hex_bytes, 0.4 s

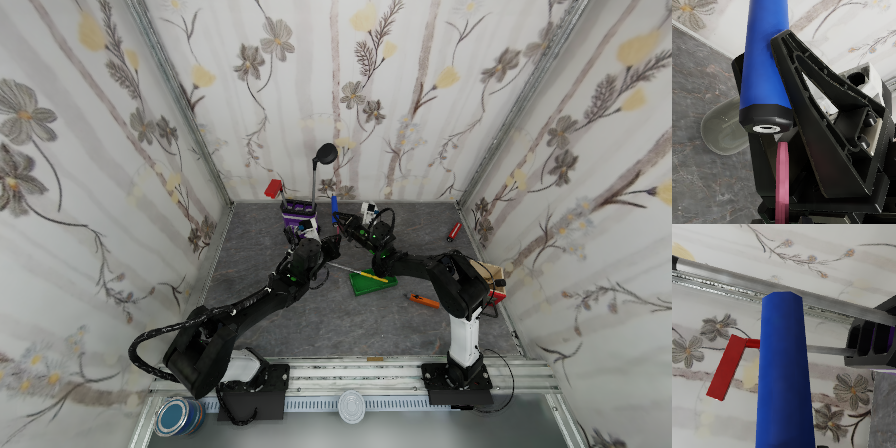R 9 653 563, -75 -11 65, 7 97 25, 24. L 9 662 475, 51 25 82, 65 -74 -17, 14. Camera 897, 1 78 63, 100 -1 0

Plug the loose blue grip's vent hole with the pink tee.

800800800800800800FFF7FC805800800800800FFF
